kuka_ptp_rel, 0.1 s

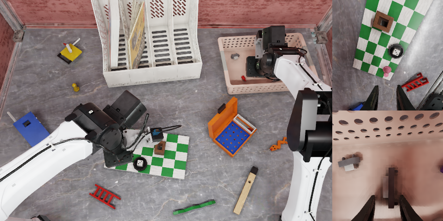R joints 0 135 104 -32 -1 0, 557 -302 18, 45 1 -89, 1 -100 0, 38. L joints -38 89 70 -64 -1 36, 225 117 120, 9 -6 -99, -97 -24 -7, 27. Camera 12 -6 847, 42 1 -91, 2 -100 -1

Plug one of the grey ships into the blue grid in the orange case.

R: PTP_REL {A1 0.03, A2 0.87, A3 0.51, A4 0.46, A5 0.03, A6 0.07}
R: GRIP(38.0)
L: GRIP(28.8)
